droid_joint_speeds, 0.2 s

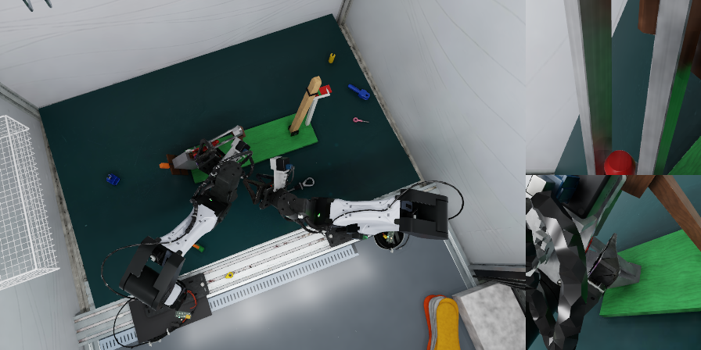R joints 62 69 22 27 30 56, 231 -38 146, 82 49 -30, 19 -72 -67, 56. L joints -50 100 50 20 -47 44, 374 52 136, 94 2 -33, -29 -40 -87, 63. Camera 9 12 1093, 23 -8 -97, -34 -94 0

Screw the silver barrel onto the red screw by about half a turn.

[0.00, 0.00, 0.00, 0.00, 0.00, 0.00, 0.38, 0.00, 0.02, -0.01, 0.04, -0.02, 0.03, 0.30]
